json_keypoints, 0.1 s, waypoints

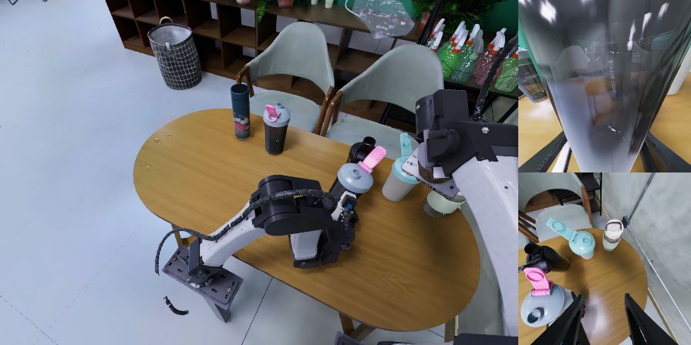R 348 -183 292, 57 -31 -76, -41 -91 6, 56. L 361 -25 62, 99 10 -8, 9 -98 -16, 76. Camera -119 3 714, 56 28 -78, 46 -89 0
{"right": {"points": [279.0, -145.3, 382.7, 363.2, -148.2, 289.3, 332.1, -217.0, 294.0]}, "left": {"points": [241.7, -37.7, 71.7, 364.9, -72.4, 54.5, 356.4, 21.6, 69.8]}}

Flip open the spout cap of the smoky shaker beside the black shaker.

{"right": {"points": [274.0, -144.5, 382.4, 356.2, -147.0, 286.9, 324.8, -216.5, 292.4]}, "left": {"points": [245.7, -34.3, 102.6, 368.4, -57.7, 101.1, 361.9, 11.4, 103.2]}}
